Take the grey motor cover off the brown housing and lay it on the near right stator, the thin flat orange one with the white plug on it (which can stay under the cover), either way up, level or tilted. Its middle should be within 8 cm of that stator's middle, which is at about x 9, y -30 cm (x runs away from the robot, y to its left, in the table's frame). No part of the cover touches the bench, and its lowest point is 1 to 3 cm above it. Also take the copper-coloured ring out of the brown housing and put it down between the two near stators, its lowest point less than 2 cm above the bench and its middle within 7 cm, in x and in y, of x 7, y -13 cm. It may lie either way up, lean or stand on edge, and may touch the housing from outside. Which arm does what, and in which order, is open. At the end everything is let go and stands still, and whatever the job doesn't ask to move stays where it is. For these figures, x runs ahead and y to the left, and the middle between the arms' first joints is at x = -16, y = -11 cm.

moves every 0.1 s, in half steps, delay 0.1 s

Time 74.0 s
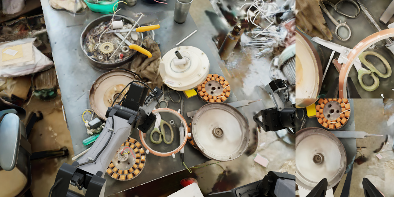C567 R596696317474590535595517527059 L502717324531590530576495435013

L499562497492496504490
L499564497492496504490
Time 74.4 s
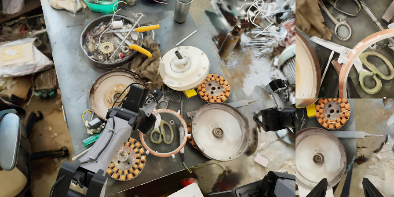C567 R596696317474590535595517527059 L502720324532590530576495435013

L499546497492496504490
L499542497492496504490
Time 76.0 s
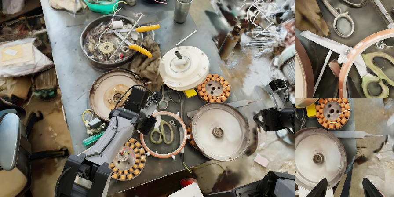C567 R596696317474590535595517527059 L502726324530591528577493437020

L495500496
L495500496
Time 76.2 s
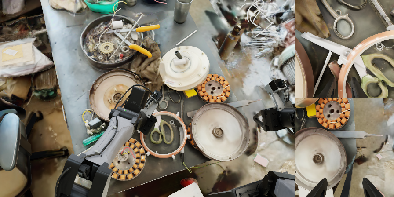C567 R596696317474590535595517527059 L503726324531591528577493437027

L495500496
L495502496
L495502496
L488482490
L482462484
L477434480499502504509
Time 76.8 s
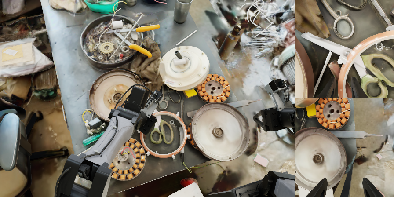C567 R596696317474590535595517527059 L502725323531591527577493437027

L474408483501502503509
L473382487501502503520
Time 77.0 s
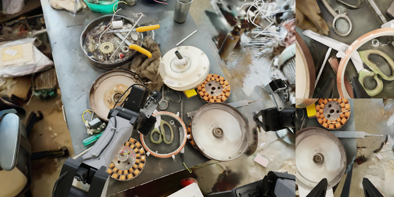C567 R596696317474590535595517527059 L502719322531591527577493436036

L467372485499500502516
L463392484495500503517
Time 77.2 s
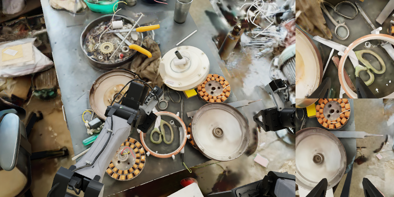C567 R596696317474590535595517527059 L502708323532590530576495435051

L461416477492498504509
L469460473488500505505
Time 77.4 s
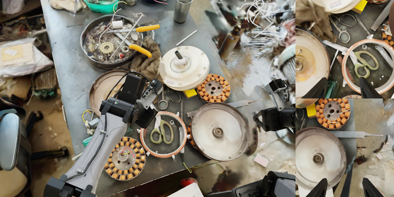C567 R596696317474590535595517527059 L500700324532589532577496436057

L477490474488500505500
L481504479491500503500
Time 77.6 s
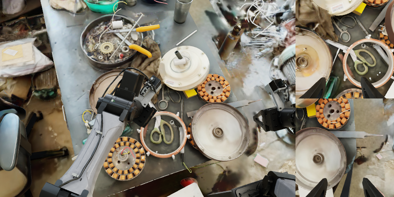C567 R596696317474590535595517527059 L499697322531590530577495436059

L483504486493500502500
L484500491
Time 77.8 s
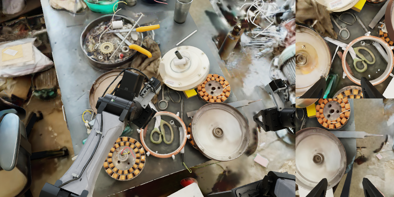C567 R596696317474590535595517527059 L499697322530591529577495436059

L486500491
L489498494
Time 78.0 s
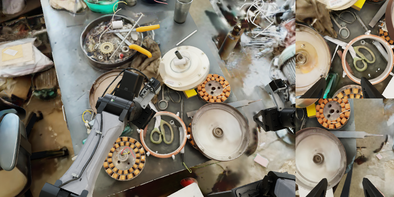C567 R596696317474590535595517527059 L498697321530591528577495436059

L493498496
L499496496
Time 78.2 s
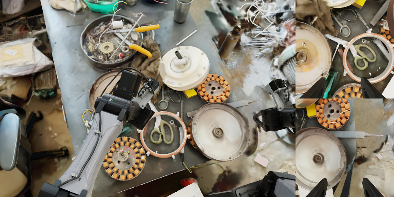C567 R596696317474590535595517527059 L497697321529592527577494436059

L501496498
hold
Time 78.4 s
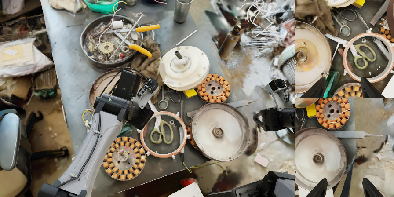C567 R596696317474590535595517527059 L497697321529592527577494436059

hold
hold
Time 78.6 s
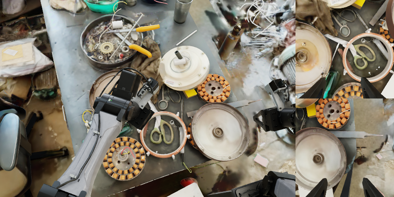C567 R596696317474590535595517527059 L497697321530591527577494436059

hold
hold
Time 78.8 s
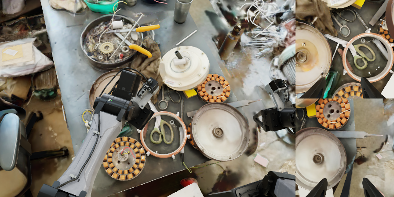C567 R596696317474590535595517527059 L497697321530591527577494436059

hold
hold
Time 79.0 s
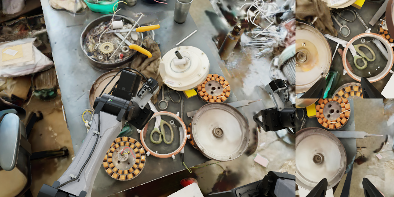C567 R596696317474590535595517527059 L497697321530591527577494436059

hold
hold
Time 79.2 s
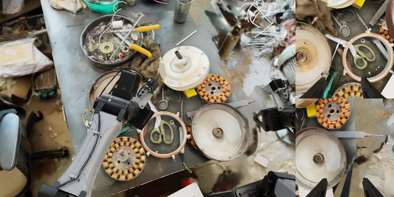C567 R596696317474590535595517527059 L497697321530591527577494436059

hold
hold
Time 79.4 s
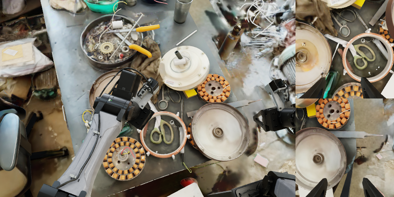C567 R596696317474590535595517527059 L497697321530591527577494436059

hold
hold
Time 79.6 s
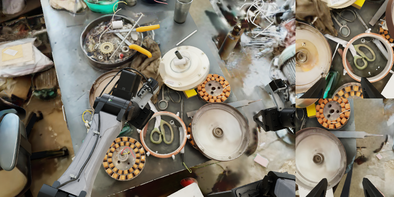C567 R596696317474590535595517527059 L497697321530591527577494436059

done
